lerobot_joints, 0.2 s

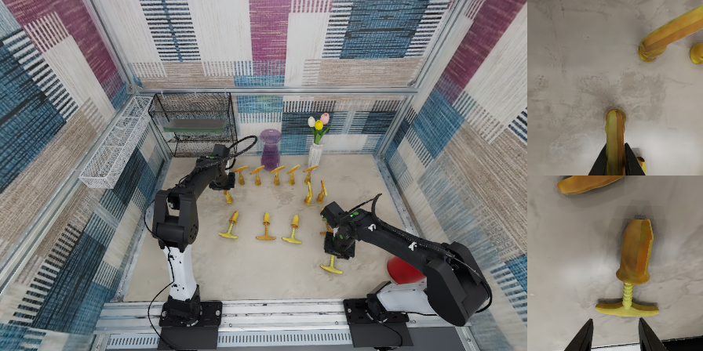R joints 30 78 45 -56 -3 49, 177 -191 64, -1 6 -100, -32 -95 -5, 37. L joints -11 115 95 -49 -1 -9, 460 221 103, 32 -4 -95, -3 -100 4, 12. Camera -113 60 883, 63 0 -78, -1 -100 -1
{"right_j1.pos": 30.3, "right_j2.pos": 77.6, "right_j3.pos": 45.4, "right_j4.pos": -55.9, "right_j5.pos": -2.9, "right_j6.pos": 48.9, "right_grip.pos": 40, "left_j1.pos": -10.7, "left_j2.pos": 115.4, "left_j3.pos": 94.7, "left_j4.pos": -49.2, "left_j5.pos": -1.1, "left_j6.pos": -9.1, "left_grip.pos": 13}

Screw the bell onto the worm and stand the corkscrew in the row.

{"right_j1.pos": 31.1, "right_j2.pos": 76.6, "right_j3.pos": 45.2, "right_j4.pos": -57.9, "right_j5.pos": -0.2, "right_j6.pos": 49.9, "right_grip.pos": 39, "left_j1.pos": -10.0, "left_j2.pos": 116.1, "left_j3.pos": 93.5, "left_j4.pos": -50.2, "left_j5.pos": -2.4, "left_j6.pos": -9.5, "left_grip.pos": 0}
